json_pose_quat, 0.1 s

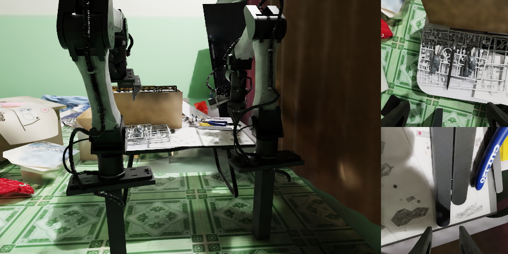R 309 -266 43, 9 -1 -100, 87 -49 8, 34. L 256 182 167, 45 0 -89, 0 -100 0, 93. Camera -696 211 315, 93 -27 -26, -28 -96 -1
{"right": {"position": [0.309, -0.266, 0.043], "rotation": [0.024, 0.863, 0.504, 0.036], "gripper": 0.034}, "left": {"position": [0.256, 0.182, 0.167], "rotation": [0.001, -0.973, -0.001, -0.231], "gripper": 0.093}}

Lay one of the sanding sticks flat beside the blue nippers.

{"right": {"position": [0.309, -0.267, 0.043], "rotation": [0.025, 0.865, 0.500, 0.035], "gripper": 0.045}, "left": {"position": [0.257, 0.182, 0.168], "gripper": 0.094}}
